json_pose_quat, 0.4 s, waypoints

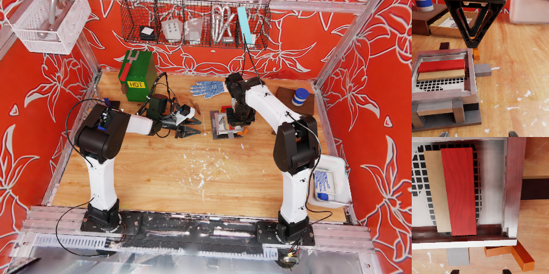R 389 -131 98, 9 -1 -100, 14 -99 3, 31. L 372 28 91, 4 -97 -26, -100 -4 0, 43. Camera -118 -13 857, 50 1 -86, 6 -100 2
{"right": {"position": [0.389, -0.131, 0.098], "rotation": [0.010, 0.997, 0.070, 0.044], "gripper": 0.031}, "left": {"position": [0.372, 0.028, 0.091], "rotation": [0.422, 0.570, -0.551, 0.441], "gripper": 0.043}}

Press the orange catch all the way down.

{"right": {"position": [0.375, -0.141, 0.102], "rotation": [-0.002, 0.996, 0.085, -0.002], "gripper": 0.009}, "left": {"rotation": [0.421, 0.569, -0.551, 0.442], "gripper": 0.044}}
